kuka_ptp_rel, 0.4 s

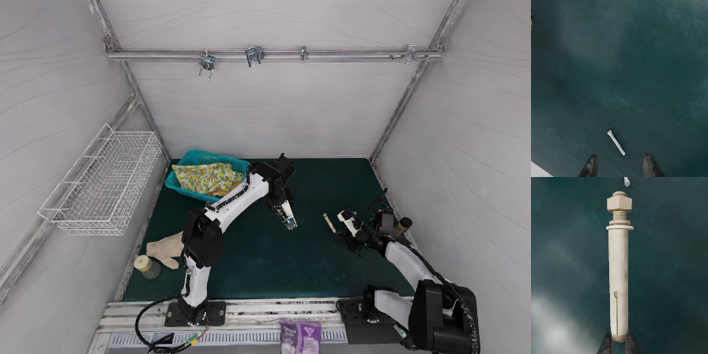R joints -10 64 26 -21 -40 -36, 253 -231 81, 49 57 -66, 65 -74 -16, 10. L joints -42 114 110 -72 15 119, 301 -20 179, 2 -36 -93, -30 89 -35, 32. Camera -126 68 882, 65 -2 -76, -2 -100 1

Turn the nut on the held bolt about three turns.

R: PTP_REL {A1 -3.45, A2 -0.41, A3 1.97, A4 -7.84, A5 11.84, A6 2.52}
R: GRIP(0.0)
L: GRIP(32.9)
